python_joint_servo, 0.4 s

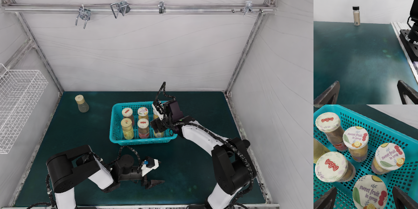R joints 27 95 65 -14 -7 -5, 400 -73 152, 58 43 -70, 58 -81 -1, 84. L joints -57 108 24 65 25 8, 166 -77 74, 13 -95 -28, -99 -14 1, 85. Camera -127 -50 895, 65 -2 -76, -1 -100 1
right.servo_j([0.466, 1.662, 1.129, -0.241, -0.123, -0.096])
right.gripper.move(0.084)
left.servo_j([-0.987, 1.892, 0.427, 1.143, 0.432, 0.131])
left.gripper.move(0.085)

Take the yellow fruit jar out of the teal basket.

right.servo_j([0.455, 1.705, 1.035, -0.097, -0.121, -0.101])
left.gripper.move(0.084)
